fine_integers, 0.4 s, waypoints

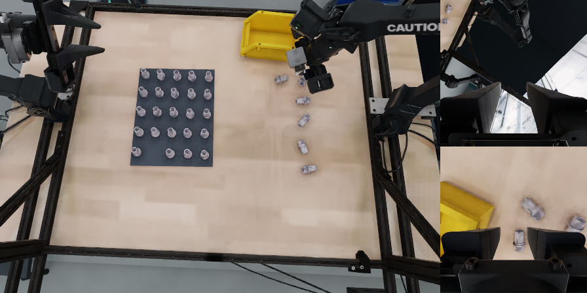R 154 -220 62, 20 16 -97, -92 -32 -24, 35. L -2 215 363, 0 -100 -6, 58 -5 81, 34. Camera -296 -3 768, 28 0 -96, 4 -100 1
15425,-21996,6195,-23704,16636,-1032,3480,-154,21486,36265,15759,5054,-4798,3376

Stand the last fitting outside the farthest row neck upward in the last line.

15159,-21294,5608,-23705,16632,-999,3524,-108,20989,35691,15999,5084,-4656,3522
